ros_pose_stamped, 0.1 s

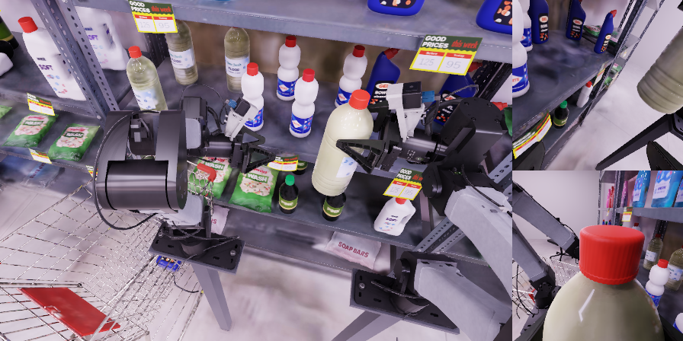R 179 -36 287, 9 100 1, 99 -9 5, 79. L 230 125 132, 38 -89 -24, -82 -45 35, 91. Camera -249 22 672, 60 16 -79, 26 -97 0
right_pose: {position: {x: 0.1786, y: -0.0361, z: 0.2867}, orientation: {x: -0.508, y: -0.486, z: -0.537, w: 0.466}}
right_gripper: {position: 0.0789}
left_pose: {position: {x: 0.2296, y: 0.1255, z: 0.1318}, orientation: {x: 0.726, y: -0.307, z: 0.442, w: 0.428}}
left_gripper: {position: 0.0912}

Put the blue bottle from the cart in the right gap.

right_pose: {position: {x: 0.1892, y: -0.0206, z: 0.2843}, orientation: {x: -0.519, y: -0.469, z: -0.554, w: 0.451}}
right_gripper: {position: 0.0385}
left_pose: {position: {x: 0.2225, y: 0.1540, z: 0.0906}, orientation: {x: 0.768, y: -0.258, z: 0.410, w: 0.419}}
left_gripper: {position: 0.0922}
